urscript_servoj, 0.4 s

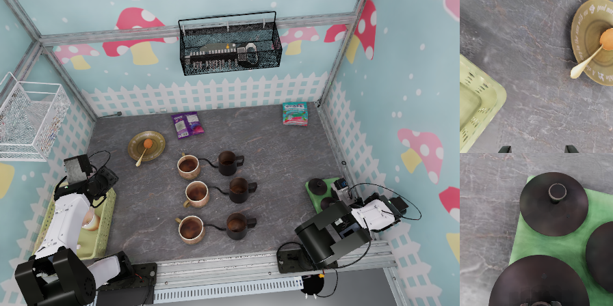R joints -70 70 37 -55 -39 -89, 159 -430 87, 59 20 -78, 33 -94 1, 15. L joints 14 68 46 -30 6 -31, 311 365 141, 61 5 -79, 55 -74 38, 35. Camera -137 -48 933, 55 -3 -84, -8 -100 -2
servoj([-1.2217, 1.2232, 0.6407, -0.9653, -0.6844, -1.5519]) # right
rq_move(214) # right
servoj([0.2393, 1.1825, 0.7951, -0.5311, 0.1009, -0.5365]) # left
rq_move(159) # left

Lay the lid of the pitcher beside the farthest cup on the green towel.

servoj([-1.2354, 1.3018, 0.5416, -0.8134, -0.6972, -1.5803]) # right
rq_move(255) # right
servoj([0.3426, 0.9981, 0.7622, -0.7361, 0.0637, -0.8551]) # left
rq_move(171) # left
